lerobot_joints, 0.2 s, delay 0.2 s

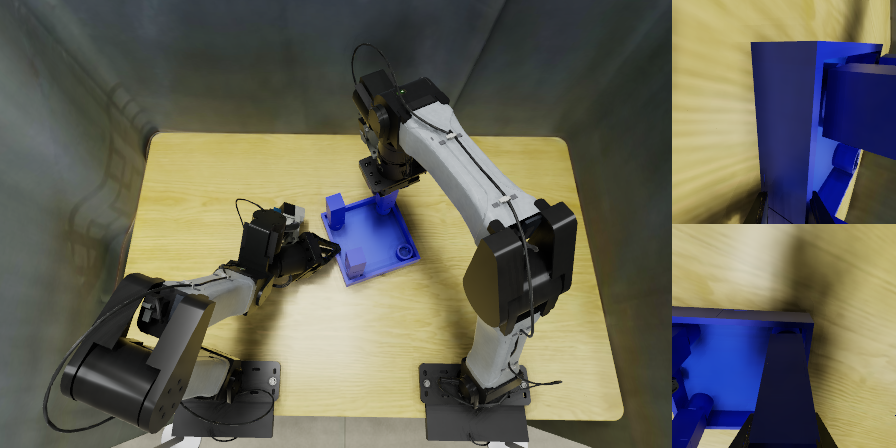R joints 26 116 103 -78 2 2, 348 -70 122, 0 -4 -100, 41 -91 4, 29. L joints -19 90 18 25 36 -56, 250 37 23, 33 -74 -58, 20 -55 81, 24. Camera 39 25 781, 33 1 -94, 1 -100 0
{"right_j1.pos": 25.7, "right_j2.pos": 115.7, "right_j3.pos": 102.9, "right_j4.pos": -78.0, "right_j5.pos": 2.4, "right_j6.pos": 1.5, "right_grip.pos": 31, "left_j1.pos": -19.1, "left_j2.pos": 89.9, "left_j3.pos": 18.4, "left_j4.pos": 25.3, "left_j5.pos": 36.5, "left_j6.pos": -56.3, "left_grip.pos": 26}

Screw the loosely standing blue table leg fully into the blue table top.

{"right_j1.pos": 25.4, "right_j2.pos": 115.7, "right_j3.pos": 100.1, "right_j4.pos": -75.5, "right_j5.pos": 1.9, "right_j6.pos": 35.5, "right_grip.pos": 0, "left_j1.pos": -19.3, "left_j2.pos": 90.5, "left_j3.pos": 17.5, "left_j4.pos": 24.6, "left_j5.pos": 34.8, "left_j6.pos": -56.4, "left_grip.pos": 21}
